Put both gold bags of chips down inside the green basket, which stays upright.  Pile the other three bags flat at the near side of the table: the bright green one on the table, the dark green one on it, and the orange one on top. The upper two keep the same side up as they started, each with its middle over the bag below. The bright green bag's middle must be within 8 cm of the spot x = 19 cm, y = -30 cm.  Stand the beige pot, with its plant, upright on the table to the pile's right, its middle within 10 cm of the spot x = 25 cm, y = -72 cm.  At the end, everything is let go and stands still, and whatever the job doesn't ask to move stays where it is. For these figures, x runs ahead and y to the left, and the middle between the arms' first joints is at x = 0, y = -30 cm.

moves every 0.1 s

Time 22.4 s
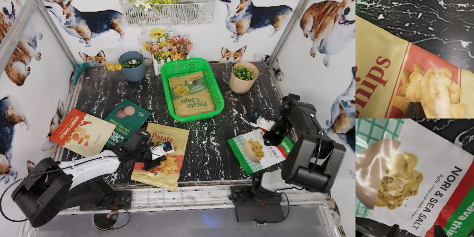C559 R599700341500600499566501575039 L486708324566574516524500403002

L505492504
L504493503
L503496502
L501498500
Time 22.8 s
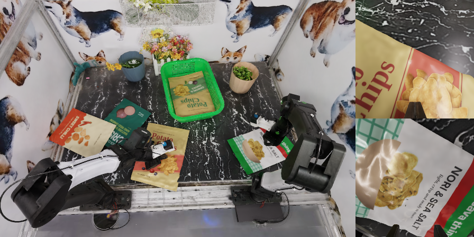C559 R599700341500600499566501575039 L487706325567572517525500403002

hold
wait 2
R493500499501501500500 L500491500
R486500499501502500500 L500483500
R467499497503506501500 L493474505500500502539
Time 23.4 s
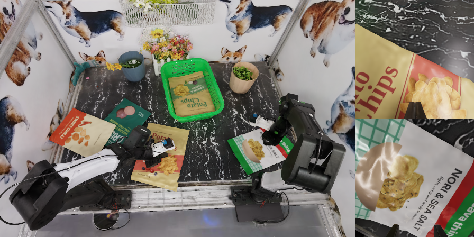C559 R597700341500600500567500575039 L488702326568571519524502403011

R451499494505510502500 L485473509499501506539
R437499492507515504500 L468486519496502514520
R432499492508520505500 L454501527493503520500
R430500492508523506500 L444515531491505526500
